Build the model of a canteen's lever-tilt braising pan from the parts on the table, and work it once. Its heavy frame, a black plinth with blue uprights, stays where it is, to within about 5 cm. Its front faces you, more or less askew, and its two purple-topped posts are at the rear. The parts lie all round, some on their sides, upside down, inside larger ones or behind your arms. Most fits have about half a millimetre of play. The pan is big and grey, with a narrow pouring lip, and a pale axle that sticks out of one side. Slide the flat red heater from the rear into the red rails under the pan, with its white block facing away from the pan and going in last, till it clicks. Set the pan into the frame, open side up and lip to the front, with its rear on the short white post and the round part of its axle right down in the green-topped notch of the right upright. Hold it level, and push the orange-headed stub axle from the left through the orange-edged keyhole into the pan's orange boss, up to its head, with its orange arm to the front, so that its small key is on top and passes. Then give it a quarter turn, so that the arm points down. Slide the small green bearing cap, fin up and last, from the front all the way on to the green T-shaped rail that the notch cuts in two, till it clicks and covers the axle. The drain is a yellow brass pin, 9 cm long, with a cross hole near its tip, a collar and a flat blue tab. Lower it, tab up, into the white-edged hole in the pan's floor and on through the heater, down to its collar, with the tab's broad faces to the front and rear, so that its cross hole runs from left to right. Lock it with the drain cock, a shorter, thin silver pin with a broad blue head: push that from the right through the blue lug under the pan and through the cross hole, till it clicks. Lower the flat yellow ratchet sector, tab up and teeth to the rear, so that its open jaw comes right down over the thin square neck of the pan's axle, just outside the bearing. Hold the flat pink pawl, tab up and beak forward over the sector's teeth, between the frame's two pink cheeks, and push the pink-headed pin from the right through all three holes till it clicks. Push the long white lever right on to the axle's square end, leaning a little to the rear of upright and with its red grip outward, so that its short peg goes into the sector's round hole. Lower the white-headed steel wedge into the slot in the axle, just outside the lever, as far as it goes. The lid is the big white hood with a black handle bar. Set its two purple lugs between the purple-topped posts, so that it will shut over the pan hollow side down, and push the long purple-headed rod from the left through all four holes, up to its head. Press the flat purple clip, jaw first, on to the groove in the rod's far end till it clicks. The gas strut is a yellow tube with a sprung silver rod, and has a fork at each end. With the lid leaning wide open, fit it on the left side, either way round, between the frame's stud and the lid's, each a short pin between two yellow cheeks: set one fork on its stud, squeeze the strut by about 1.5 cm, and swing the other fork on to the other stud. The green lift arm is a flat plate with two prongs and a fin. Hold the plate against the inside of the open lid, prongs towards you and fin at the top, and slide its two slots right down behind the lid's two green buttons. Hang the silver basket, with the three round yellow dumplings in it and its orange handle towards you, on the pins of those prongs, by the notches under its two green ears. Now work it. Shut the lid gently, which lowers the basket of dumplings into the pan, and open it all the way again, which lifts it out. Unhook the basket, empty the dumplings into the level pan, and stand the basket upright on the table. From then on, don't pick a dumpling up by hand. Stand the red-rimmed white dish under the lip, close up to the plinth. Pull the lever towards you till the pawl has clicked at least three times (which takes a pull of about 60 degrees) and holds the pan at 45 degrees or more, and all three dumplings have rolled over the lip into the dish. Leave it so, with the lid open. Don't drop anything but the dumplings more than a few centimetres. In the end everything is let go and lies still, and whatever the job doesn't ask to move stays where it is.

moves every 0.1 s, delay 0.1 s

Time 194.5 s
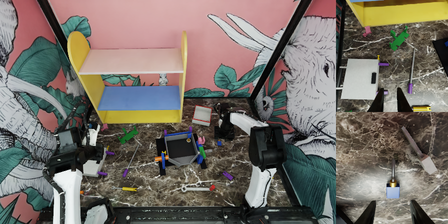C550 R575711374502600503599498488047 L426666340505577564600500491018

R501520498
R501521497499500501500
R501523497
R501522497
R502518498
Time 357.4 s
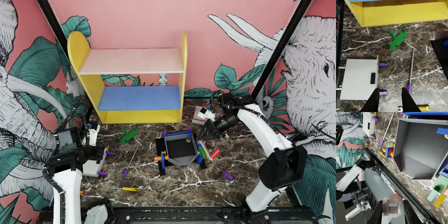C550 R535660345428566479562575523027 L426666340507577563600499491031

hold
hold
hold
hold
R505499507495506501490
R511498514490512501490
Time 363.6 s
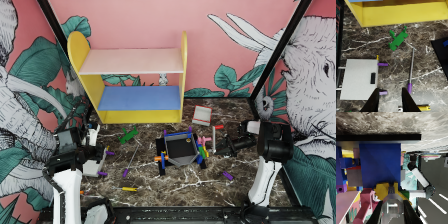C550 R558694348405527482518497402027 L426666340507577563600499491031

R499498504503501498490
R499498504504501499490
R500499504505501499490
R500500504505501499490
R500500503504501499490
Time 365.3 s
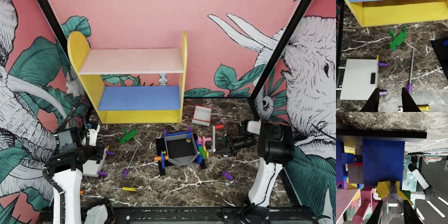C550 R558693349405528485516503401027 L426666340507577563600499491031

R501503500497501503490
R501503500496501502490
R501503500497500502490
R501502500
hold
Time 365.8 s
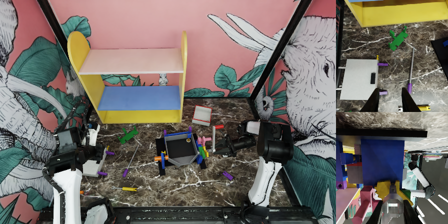C550 R557693349404525485516502401027 L426666340507577563600499491031

R502499501
R501498501
hold
hold
hold
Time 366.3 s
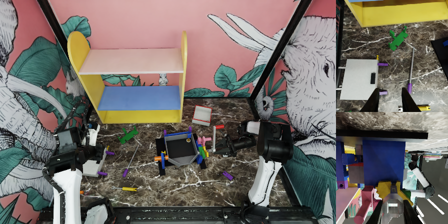C550 R558694350404525485516503401027 L426666340507577563600499491031

hold
R499500498497500497490
R499500498496500495490
R499500498497500495490
R499500498500499496490
R499500498503498496490
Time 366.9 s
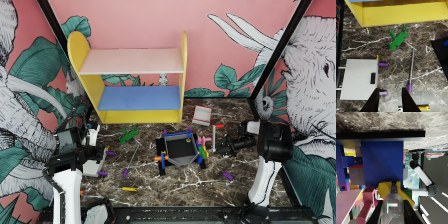C550 R558694350404525485514496401027 L426666340507577563600499491031

R500500498504498496490
R500500498505498496490
R500501499505498497490
R499502499505498498490
R499504499503499499490
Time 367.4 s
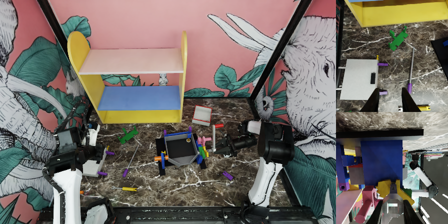C550 R558693349405528485515497401027 L426666340507577563600499491031

R499503499
hold
hold
hold
hold
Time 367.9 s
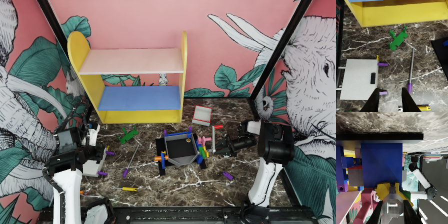C550 R558694349405529485516499401027 L426666340507577563600499491031

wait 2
R499499501
R498499501501499500490
R496499501
R493499500
R493499501
R496499501
R498500502
hold
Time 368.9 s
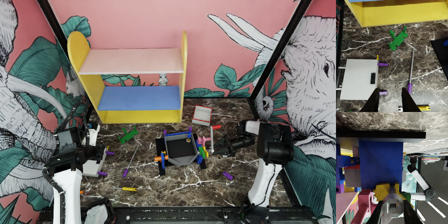C550 R556693349406530483518501402027 L426666340507577563600499491031

hold
hold
R495500501499502503490
R493501500500502505490
R491501500500502506490
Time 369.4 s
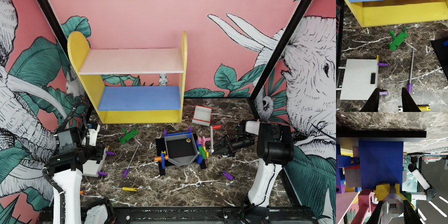C550 R555693349406529484517500401027 L426666340507577563600499491031

R491501500500501504490
R491501500500501503490
R490501500
R493501500
R497501501
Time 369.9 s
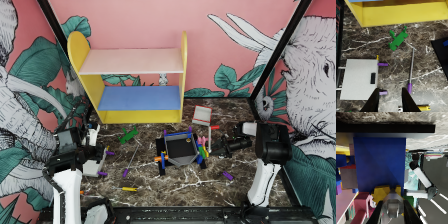C550 R551693348404524485515500401027 L426666340507577563600499491031

hold
hold
hold
R497501501
R494501500
R493501499501499499490
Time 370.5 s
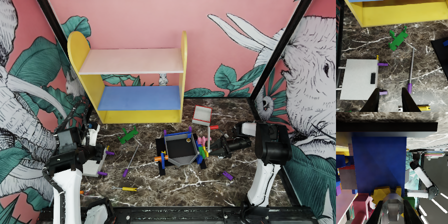C550 R550693348404524485515500401027 L426666340507577563600499491031

R492501499
R492501499
R493501499
R495501500
R497501500
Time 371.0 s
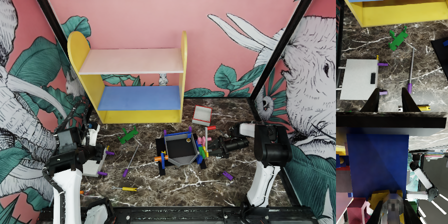C550 R548693347404525485516501401027 L426666340507577563600499491031

hold
hold
hold
hold
R500501501
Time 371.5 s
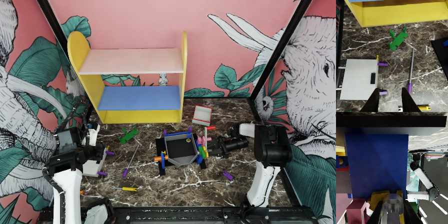C550 R547693347404525485516500401027 L426666340507577563600499491031

R501501501500501500490
R501501501500501500514
R501501501500500500510
R501501501500500500509
hold
hold
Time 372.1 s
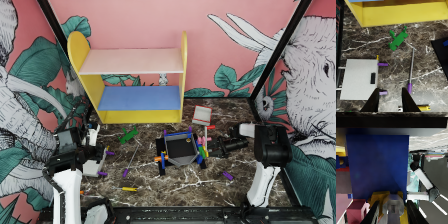C550 R547694348404526485515500401037 L426666340507577563600499491031

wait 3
R505498499
R508496497499498500500
R515496498
R522498499500497498500
R525503498505494495500
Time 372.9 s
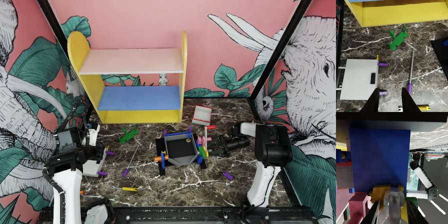C550 R550691349404525486515502401037 L426666340507577563600499491031

R525506496510491492500
R521508496515488490513
R518510496518486488513
R516511497520485487507
R516510499522485487500
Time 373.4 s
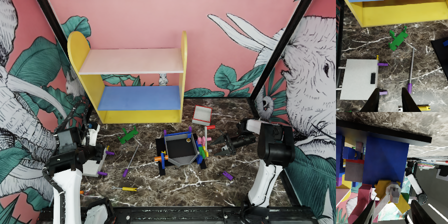C550 R557693350408534482525516404049 L426666340507577563600499491031

R518508503524485486500
R519506506526485485500
R521505508527486485500
R521505509527486484500
R523505511527486484500
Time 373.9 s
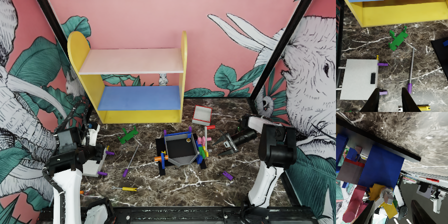C550 R562695351418552478544536418049 L426666340507577563600499491031

R524505514527486483500
R525504517527486482500
R526503519527486482500
R529502524527486481500
R530502528527486481500
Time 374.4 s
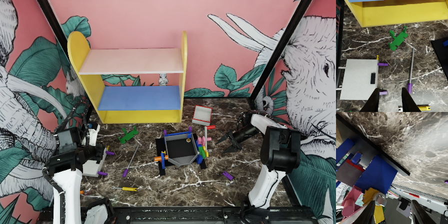C550 R568696355431570483563547438049 L426666340507577563600499491031

R533504536527487480500
R535505542527487480500
R529504535521491484500
R529507537518492484500
R529512539516492484500
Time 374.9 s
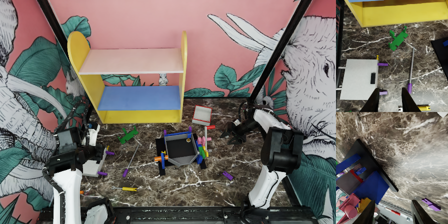C550 R576695366445583495577549460049 L426666340507577563600499491031

R530514542515493485500
R531515546515493485500
R531515545514494485500
R530513544514495486500
R524511533511496488500
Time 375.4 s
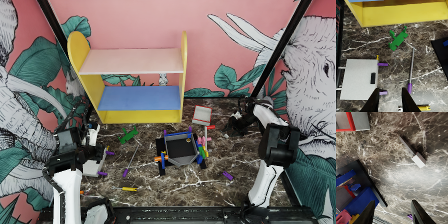C550 R582698379455589503586544472049 L426666340507577563600499491031

R522510529510497490500
R521509528509497490500
R521509529509498491500
R520509527508498491500
R518508523507499492500
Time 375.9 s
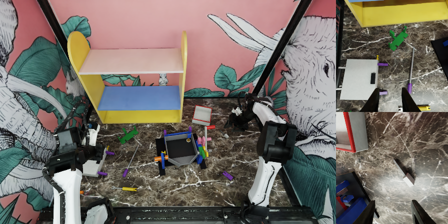C550 R587700387462592509590539480049 L426666340507577563600499491031

R517507521507499493500
R516507520506499493500
R516507520506499493500
R516507521506500493500
R515507518506500494500
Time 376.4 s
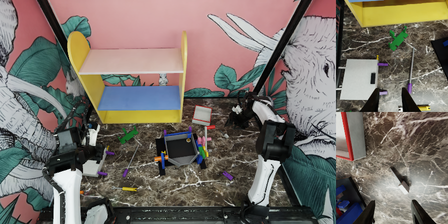C550 R589701390465593511592536483049 L426666340507577563600499491031

R514506516505500495500
R512506514505500495500
R512506513504501495500
R511506512504501496500
R511506511504501496500
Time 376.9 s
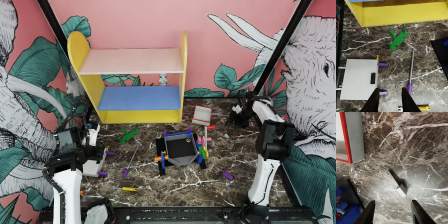C550 R590701392467594512592535484049 L426666340507577563600499491031

R510505510503501497500
R507503507503500497500
R503501505
R500499502
hold
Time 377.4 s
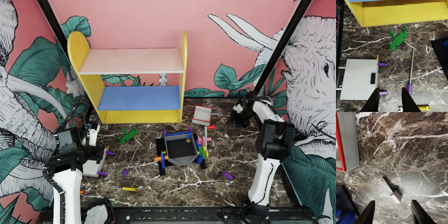C550 R593703394470594515593532484049 L426666340507577563600499491031

R498499499
R498499499
R498499499
R498499499
R498499499
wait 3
R500498500505494499488
R501497501511488497488
R501497498515483495493
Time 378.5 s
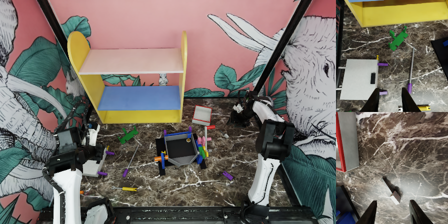C550 R593703394470594516594532487041 L426666340507577563600499491031

R501490496520480493500
R502482497524478492500
R503480498526477491500
R504482498526477491500
R503487496524477491500
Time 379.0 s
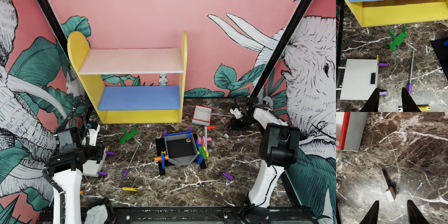C550 R592705388472593526595523519038 L426666340507577563600499491031

R502489494523478491500
R501489494523479490500
R499490492521482491500
R499490493519485493500
R500491496515489495500
